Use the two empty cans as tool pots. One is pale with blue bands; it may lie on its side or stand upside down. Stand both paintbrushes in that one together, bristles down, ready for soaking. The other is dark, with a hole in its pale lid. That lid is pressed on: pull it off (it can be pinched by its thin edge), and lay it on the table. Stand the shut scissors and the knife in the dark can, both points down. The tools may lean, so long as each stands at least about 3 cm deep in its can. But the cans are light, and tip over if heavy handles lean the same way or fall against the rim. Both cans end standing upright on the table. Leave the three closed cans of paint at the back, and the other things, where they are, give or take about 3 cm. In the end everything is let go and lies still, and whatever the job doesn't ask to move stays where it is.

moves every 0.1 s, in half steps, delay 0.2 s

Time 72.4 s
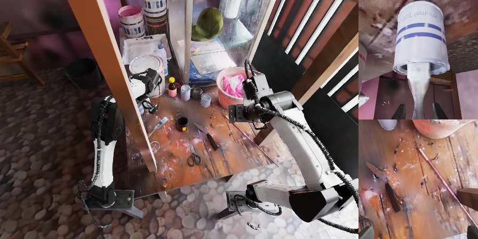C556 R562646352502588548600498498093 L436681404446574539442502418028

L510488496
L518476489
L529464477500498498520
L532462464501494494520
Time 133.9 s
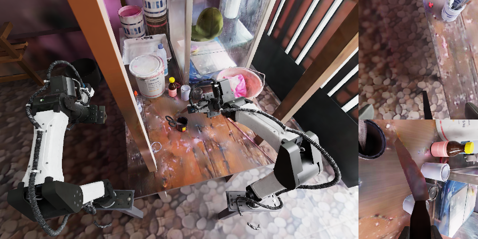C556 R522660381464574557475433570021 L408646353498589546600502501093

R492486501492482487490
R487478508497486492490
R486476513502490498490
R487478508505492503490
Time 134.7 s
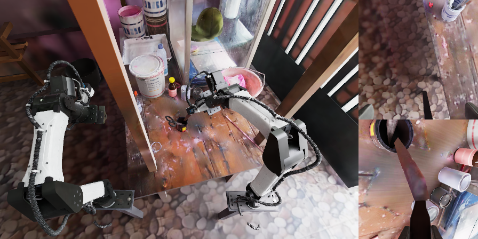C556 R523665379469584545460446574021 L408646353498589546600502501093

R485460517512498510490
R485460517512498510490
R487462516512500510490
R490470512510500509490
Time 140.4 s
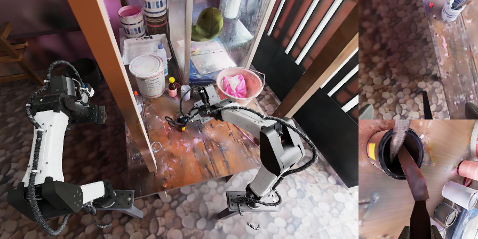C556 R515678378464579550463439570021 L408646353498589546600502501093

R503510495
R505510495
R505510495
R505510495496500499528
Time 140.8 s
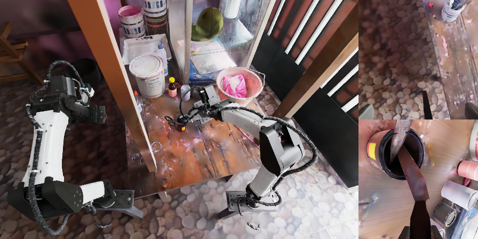C556 R515678379464579550463439570021 L408646353498589546600502501093

R505508495496500499528
R503506495498500498518
R502494500
R500492500
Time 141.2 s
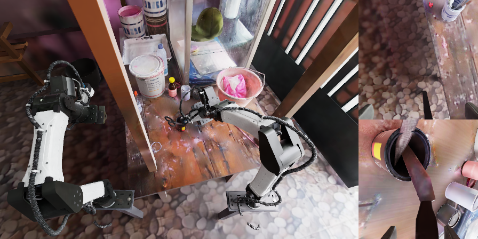C556 R516680378465580549462440571047 L408646353498589546600502501093

R500492500
R505478493
R510464486
R518444477500504502540
R525422469501506506540
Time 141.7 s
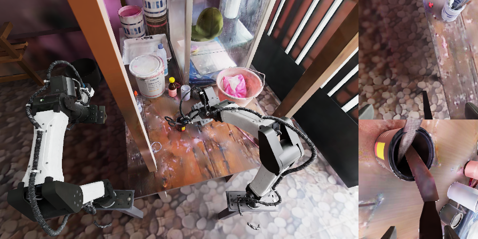C556 R516681377466581547462442572047 L408646353498589546600502501093

R531416470500518510526
R534422474496528515507
R537440479493538517500
R542450483489546518500
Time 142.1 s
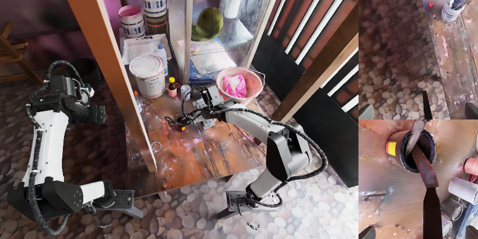C556 R519673372467582547466443575093 L408646353498589546600502501093

R546452486487552520500
R546452486488554522500
R544448486490554524500
R544446486492556524500
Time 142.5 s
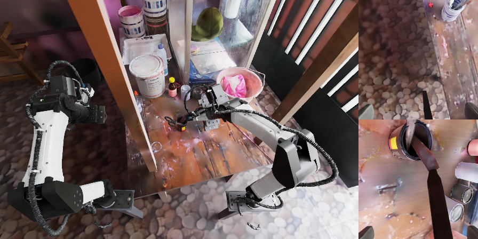C556 R526670368472584546490449586093 L408646353498589546600502501093

R542446487492556524500
R544448486494556523500
R545448488494556523500
R545444488496556523500
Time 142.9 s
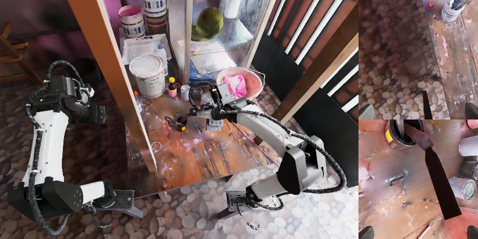C556 R531667366477585546513455589093 L408646353498589546600502501093

R543444489496558523500
R543444489498558523500
R543444489498558525500
R544444486498558525500
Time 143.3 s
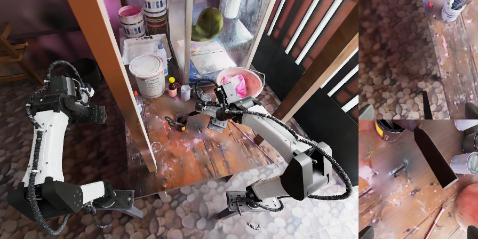C556 R537664363482587546539463584093 L408646353498589546600502501093

R544442486500558524500
R544442486500558522500
R544444486500558522500
R544446486502558522500
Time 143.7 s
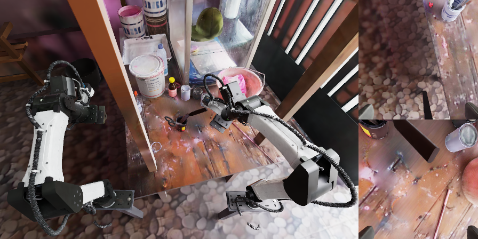C556 R543661361487588546563471572093 L408646353498589546600502501093

R546448484502558522500
R546446482501558520500
R546444484503558520500
R546446484503558520500
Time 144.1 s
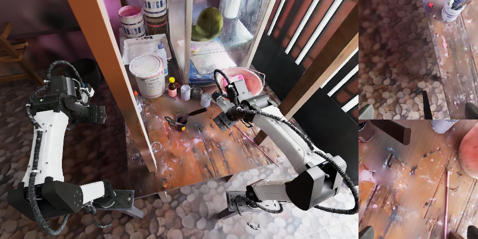C556 R549657358492589545582480554093 L408646353498589546600502501093

R548450482505558519500
R546452482505554519500
R534456486507542515500
R531456489508538513500
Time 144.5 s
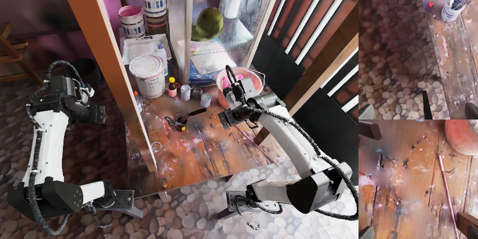C556 R555654355497590544595489528093 L408646353498589546600502501093

R527458491508534511500
R527458493508532509500
R527458493510530509500
R527458493510528509500
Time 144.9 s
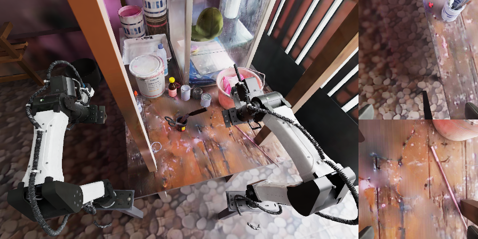C556 R558652354500590543599494514093 L408646353498589546600502501093

R527460491510528509500
R525460494509524507500
R520462497511518504500
R514466498511512502500
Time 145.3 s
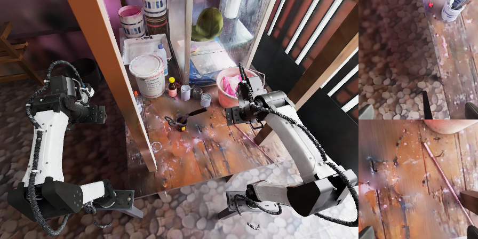C556 R561651353501591543600497504093 L408646353498589546600502501093

R512468500511508502500
R512466500513506502500
R510466500513506502500
R508470501510504500500
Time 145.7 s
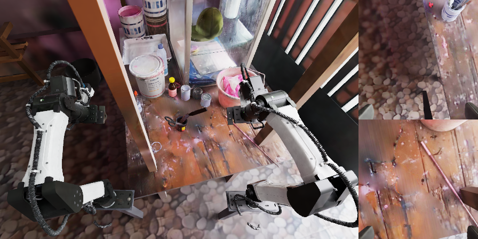C556 R562650352502590543600498501093 L408646353498589546600502501093

R504482501506502499500
R504496501
R502504502
R500504500
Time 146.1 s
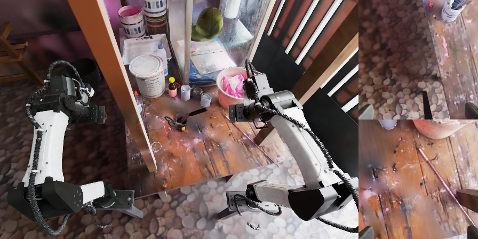C556 R562646352502588547600498499093 L408646353498589546600502501093

hold
R500504500
hold
R498504500
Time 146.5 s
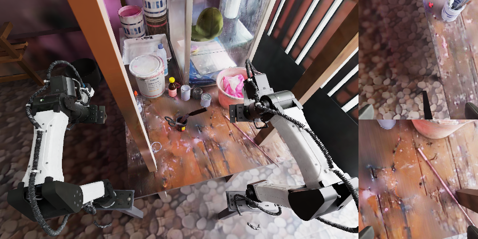C556 R563646352503588547600498499093 L408646353498589546600502501093

R498504500
hold
hold
hold
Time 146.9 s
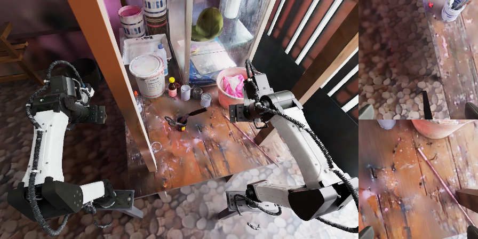C556 R563646352503588547600498499093 L408646353498589546600502501093

hold
hold
hold
hold
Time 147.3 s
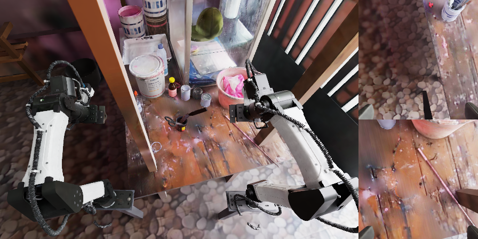C556 R563646352503588547600498499093 L408646353498589546600502501093

hold
hold
hold
hold
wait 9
done
